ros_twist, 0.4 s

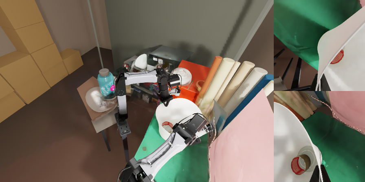R 314 -124 232, 59 22 -78, -6 -95 -32, 4. L 304 122 215, 17 -23 -96, 1 -97 24, 4. Camera -91 -337 888, 26 68 -69, 93 -36 0

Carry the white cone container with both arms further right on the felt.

right_twist: {linear: {x: -0.075, y: -0.126, z: 0.003}, angular: {x: -0.01, y: -0.01, z: 0.00}}
right_gripper: {position: 0.000}
left_twist: {linear: {x: -0.075, y: -0.128, z: 0.000}, angular: {x: 0.01, y: 0.00, z: 0.00}}
left_gripper: {position: 0.000}
